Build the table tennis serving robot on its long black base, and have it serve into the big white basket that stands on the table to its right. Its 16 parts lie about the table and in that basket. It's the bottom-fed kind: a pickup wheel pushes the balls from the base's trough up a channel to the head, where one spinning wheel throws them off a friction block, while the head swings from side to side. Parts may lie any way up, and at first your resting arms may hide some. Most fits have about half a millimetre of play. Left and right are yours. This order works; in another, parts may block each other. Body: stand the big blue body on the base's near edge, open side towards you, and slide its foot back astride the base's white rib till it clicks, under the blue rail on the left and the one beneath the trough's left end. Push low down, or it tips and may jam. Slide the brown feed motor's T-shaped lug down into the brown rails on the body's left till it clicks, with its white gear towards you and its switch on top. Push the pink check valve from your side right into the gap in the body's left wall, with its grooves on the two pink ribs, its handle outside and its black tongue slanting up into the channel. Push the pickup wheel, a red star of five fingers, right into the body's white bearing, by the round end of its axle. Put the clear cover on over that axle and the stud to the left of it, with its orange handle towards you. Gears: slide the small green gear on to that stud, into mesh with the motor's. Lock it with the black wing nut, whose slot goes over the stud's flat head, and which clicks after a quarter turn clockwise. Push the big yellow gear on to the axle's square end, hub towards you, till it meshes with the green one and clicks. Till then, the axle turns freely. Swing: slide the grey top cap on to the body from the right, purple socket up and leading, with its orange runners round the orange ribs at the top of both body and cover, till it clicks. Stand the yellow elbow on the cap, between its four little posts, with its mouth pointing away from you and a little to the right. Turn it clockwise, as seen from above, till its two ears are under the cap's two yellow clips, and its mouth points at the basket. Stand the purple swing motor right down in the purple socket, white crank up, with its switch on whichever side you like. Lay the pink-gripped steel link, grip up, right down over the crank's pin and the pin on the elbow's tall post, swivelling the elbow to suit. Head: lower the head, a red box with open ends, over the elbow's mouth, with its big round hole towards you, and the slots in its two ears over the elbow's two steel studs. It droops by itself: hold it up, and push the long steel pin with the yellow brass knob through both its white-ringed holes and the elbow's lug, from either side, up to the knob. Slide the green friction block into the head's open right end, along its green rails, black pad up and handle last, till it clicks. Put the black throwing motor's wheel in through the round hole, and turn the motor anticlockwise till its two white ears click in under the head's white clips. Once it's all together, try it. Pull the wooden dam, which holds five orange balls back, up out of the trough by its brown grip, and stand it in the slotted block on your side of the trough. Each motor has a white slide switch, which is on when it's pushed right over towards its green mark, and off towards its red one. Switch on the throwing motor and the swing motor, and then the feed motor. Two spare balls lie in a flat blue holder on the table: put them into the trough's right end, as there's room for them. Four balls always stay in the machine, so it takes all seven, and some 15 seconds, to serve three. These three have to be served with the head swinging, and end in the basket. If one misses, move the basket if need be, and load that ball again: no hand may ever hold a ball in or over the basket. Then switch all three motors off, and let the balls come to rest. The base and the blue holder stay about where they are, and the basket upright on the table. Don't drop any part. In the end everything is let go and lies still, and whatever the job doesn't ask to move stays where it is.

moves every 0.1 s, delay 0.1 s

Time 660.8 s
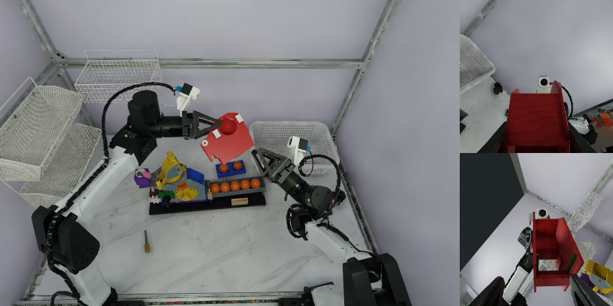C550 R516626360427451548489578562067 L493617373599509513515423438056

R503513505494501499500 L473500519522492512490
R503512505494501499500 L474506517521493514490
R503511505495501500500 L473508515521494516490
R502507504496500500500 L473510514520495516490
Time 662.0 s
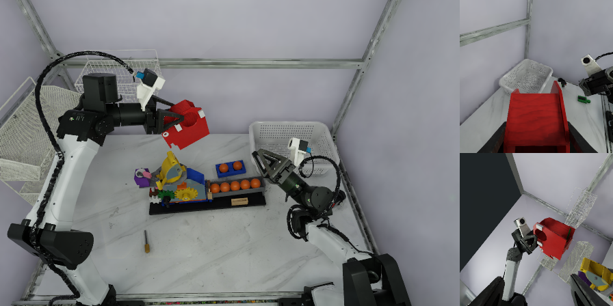C550 R517628360427453550490580559067 L465614379585532542546493411056

R500504502 L497535510501501508490
R500504502 L499536510499501506490
R500504502 L499527508501501504490
R500504502 L499514505504501502490
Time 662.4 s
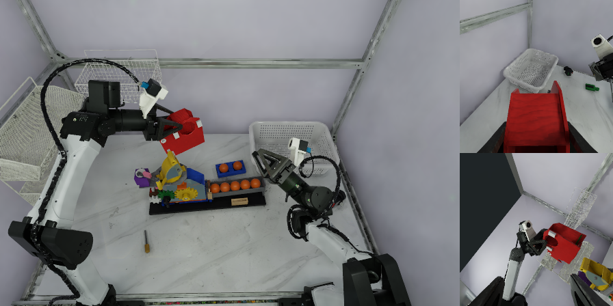C550 R517628360427453550490580559067 L464624381583538540546495411056

R500504502 L499508503505501501490
R500504502 L499505503505501501490
R500504501 L499506504505501501490
R500503501 L499508505504501501490
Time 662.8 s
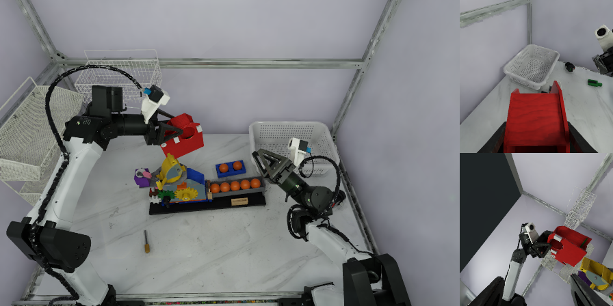C550 R517628360427454551489580559067 L464627381582540541545498411056

R500503501 L499508505
L499504505
L499502504
L499500504
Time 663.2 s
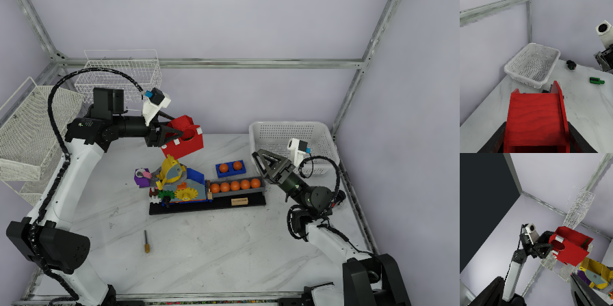C550 R517629361427454551489581558067 L464629381582540541545499411056

L499501504
L499501504
L499501504
L499501504
L499501504
L499501504
L499502503
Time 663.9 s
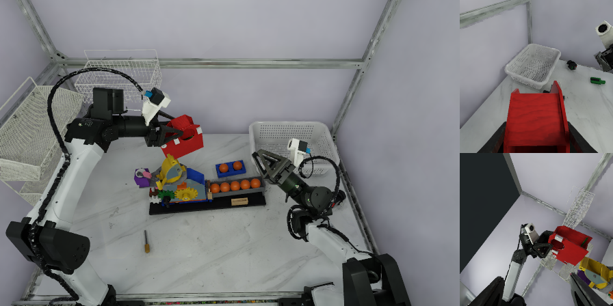C550 R517629361427454551489581558067 L464629381582540541545500411056

L500502502
hold
hold
hold
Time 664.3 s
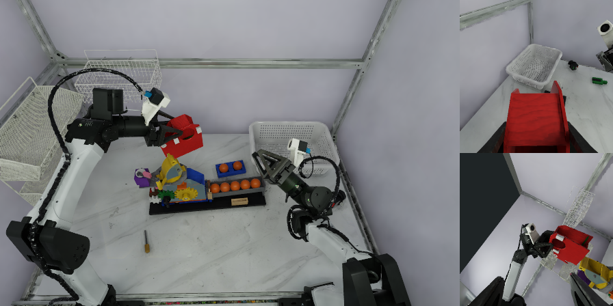C550 R517629361427454551489581558067 L464629382582539542545501411056

hold
L501504500500500499490
L502507500500500498490
L502509500501500497490
L502506500502500497490
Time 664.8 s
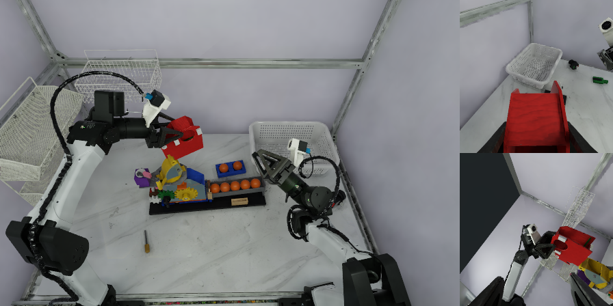C550 R517629361427454551489581557067 L464632382582539542545501411056

L503502500503500496490
L503500500503501496490
L503498500502501496490
L503498500502501496490
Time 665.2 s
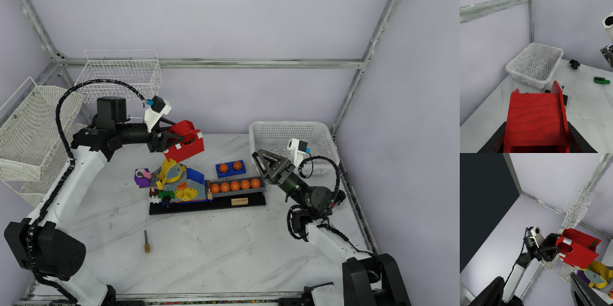C550 R517629361427454551489581557067 L464636382582537543546501411056

L503500499502501496490
L503499498502501497490
L502499498
L502499499
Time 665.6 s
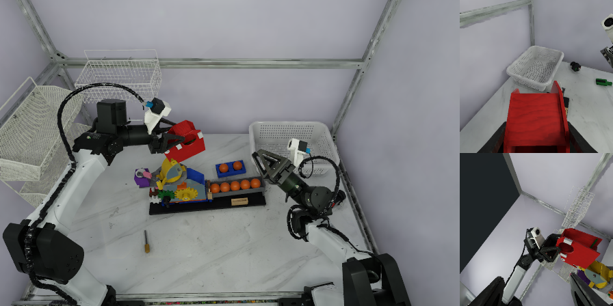C550 R517629361427454551489581557067 L464636382583534544546503411056

L502499499
L502498499
L502499498
L502499498
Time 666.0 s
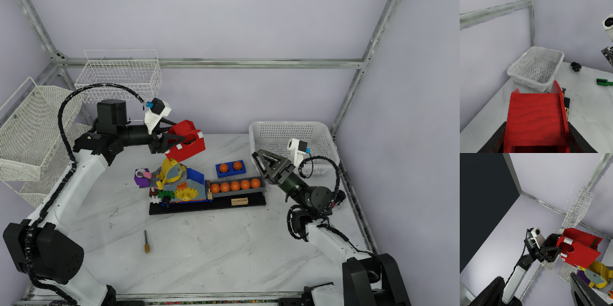C550 R517629361427454551489581557067 L464636383583534544546503411056

L502499498
L502499498
L502499498
L502499498
L502499498
L502499498
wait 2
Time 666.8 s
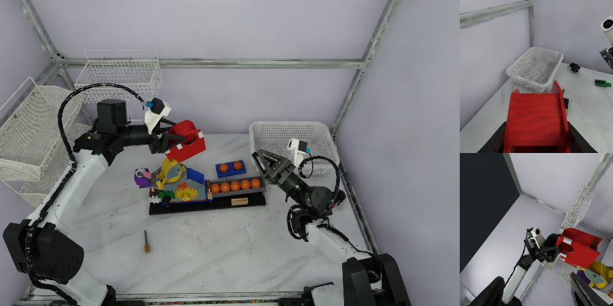C550 R517629361427454551489581557067 L464636382584534543545502411056

hold
hold
L501503501
L501506501
L501507501
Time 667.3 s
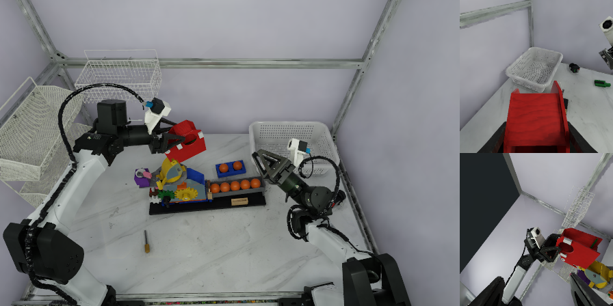C550 R517629361427454551489581557067 L465636382584534543545501411056

L501504501
hold
L500497501
L500497501
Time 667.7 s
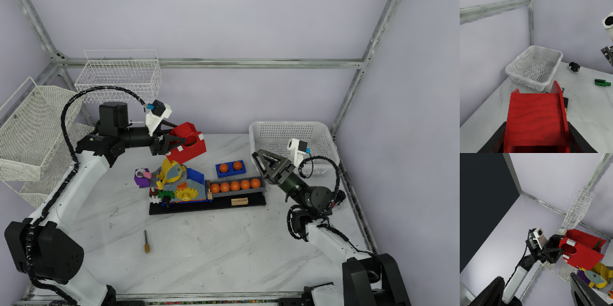C550 R517629361427454551489581557067 L465638383584534543545501411056

L500498500
hold
hold
L500498500
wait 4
L500500501
L500502501499499500490
L501503502
L501504502
L501506502498500501490
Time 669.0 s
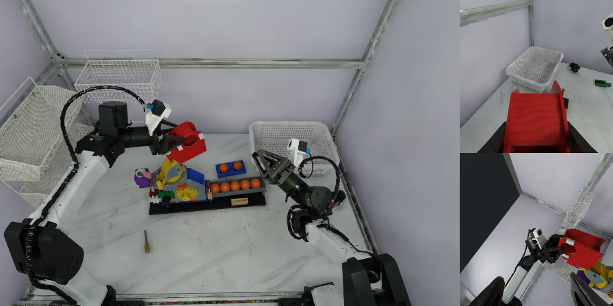C550 R517629361427454551489581557067 L465638383584533543545501411056

L501507502
L501507502
L501507502
L501507502
L501507502
L501507502
L500507503
L499506503
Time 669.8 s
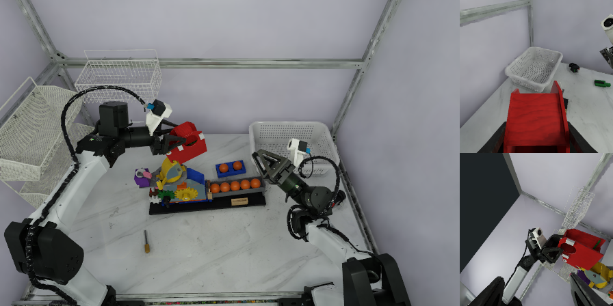C550 R517629361427454551489581557067 L465638382584533543545501411056

L499506503
L500506503
L499506503
L499506503
L499506503
L499506503
L499506503
L499503503500499501490
L498501503
L497498502501498500490
L497496502502498500490
L497496502502498500490
L497496501502498500490
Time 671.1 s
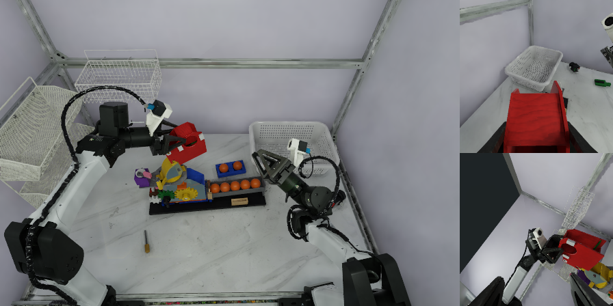C550 R517629361427454551489581557067 L465638382584534543545501411056

L497496501
L498496501
L498496501
L498496500
L498495501
L498495500
L498495500
L498495500
L498495500
L498495500
L498496500
L498496500
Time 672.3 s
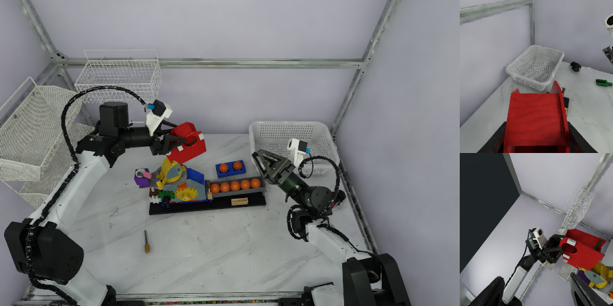C550 R517629361427454551489581557067 L465638383583534544546501411056

L499496499
L500496499
L500496499
L499496499
L499495499
L499496499
L500496499
L500496499
L500496499
L499496499
L499496499
L499496499
L500496499
L500496499
L500496499
L499496499
L499496499
L499496499
L500497499
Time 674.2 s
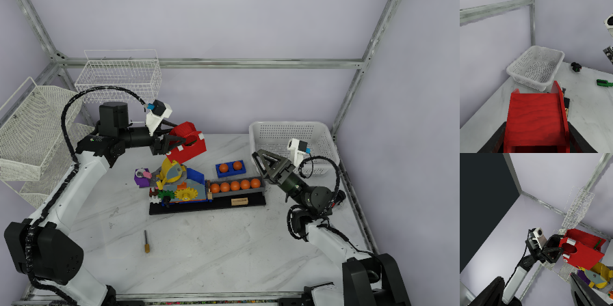C550 R517629361427454551489581557067 L465638383583534544546501411056

L500497499
L500497499
L500498499
L500498499
L499498499
L499498499
L500498499
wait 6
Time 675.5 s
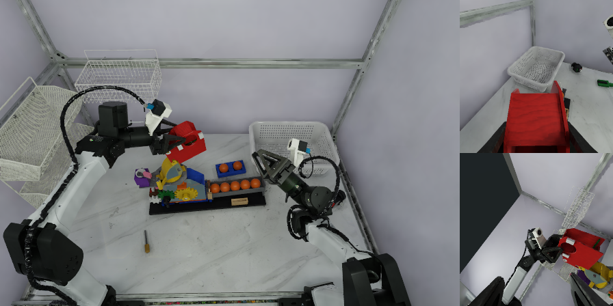C550 R517629361427454551489581557067 L464637383583533545547502412056

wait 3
L500502501
L500503501
L501504501498501500490
L501505501
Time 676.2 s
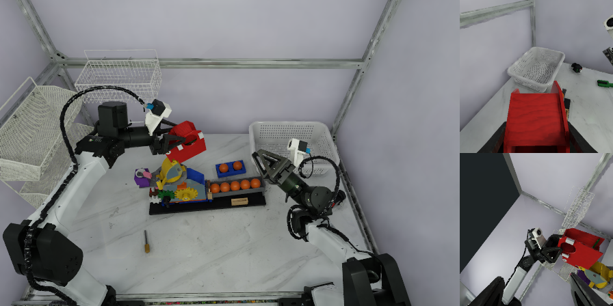C550 R517629361427454551489581557067 L464637383583533545547502412056

L501505502
L502506502497501500490
L502507502496501500490
L502508503496502500490
L502508503496502500490
L502508503496502500490
L503508502496502500490
L503508502496502500490
L502508503496502500490
L502508503496502500490
L502508503496502500490
L503508502496502500490
L503508502496502500490
L502507502497502500490
L502505502497501500490
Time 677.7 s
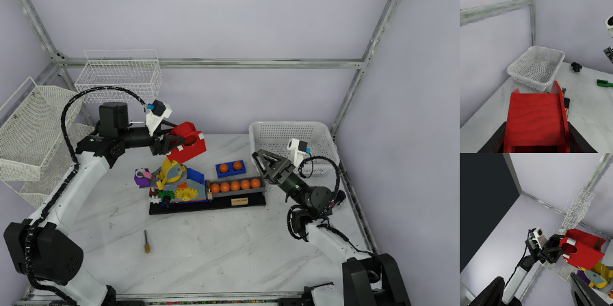C550 R517629361427454551489581557067 L465638383583534544547501412056

L502504502497502500490
L502504502497502500490
L502504502
L502505502
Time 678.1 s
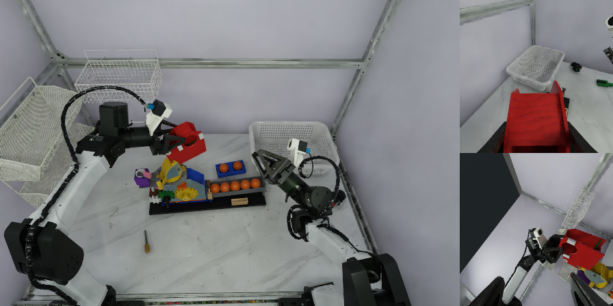C550 R517629361427454551489581557067 L465638383583534544547501412056

L502505502
L502504502
L503505501
L503504502
L502504502
L501502501499501499490
L501500500501501499490
L501498499
L501496498503501499490
L500497498
L501497498
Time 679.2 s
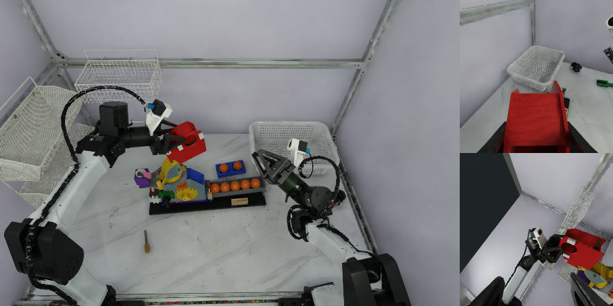C550 R517629361427454551489581557067 L465638383583534544547501412056

L501497498
L501496498
L500496498
L500496498
L501496498
L501496497
L501496497
L501497498
L500497498
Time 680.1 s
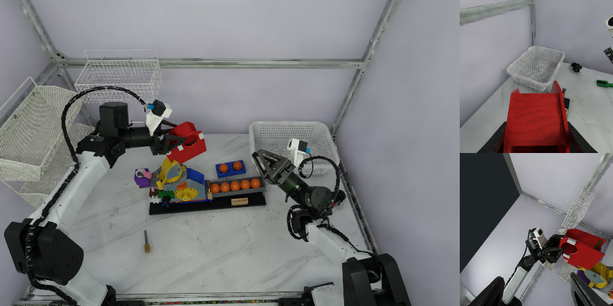C550 R517629361427454551489581557067 L465638383583534544547501412056

L500497498
L500497498
L501497498
L501497498
L501497498
L501497498
L500497498
L500497498
L500497498
L500498498
L500499498
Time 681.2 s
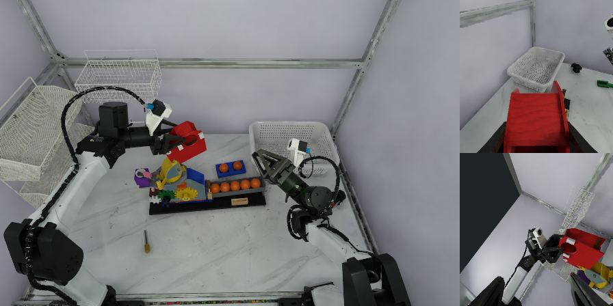C550 R517629361427454551489581557067 L465638383583533545547502412056

L500499498
L501499498
L501499498
L500499498
hold
hold
L500499498
L500499498
L501499498
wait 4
L500501500
L500503500499500500490
L500504501
L501504501498500500490
L501503502
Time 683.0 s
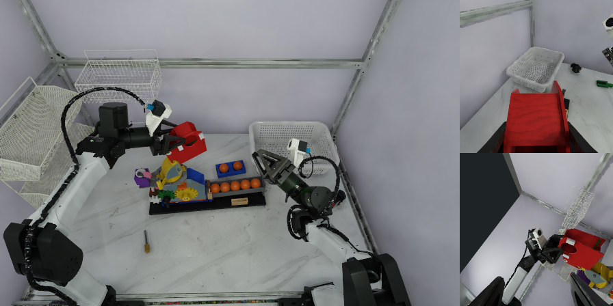C550 R517629361427454551489581557067 L465638383584533544546502411056

L501504502497500500490
L500505503497500501490
L501506503496500501490
L501506503496500501490
L501505503497500501490
L500505504
L500504504
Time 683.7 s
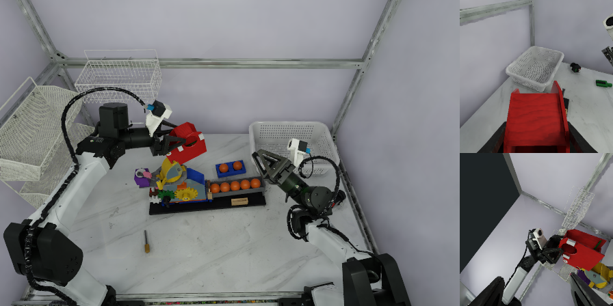C550 R517629361427454551489581557067 L465638383583533544546501411056

L500504504
L500504504
L500504504
L500504504
L501504504
L501506504
L501506503
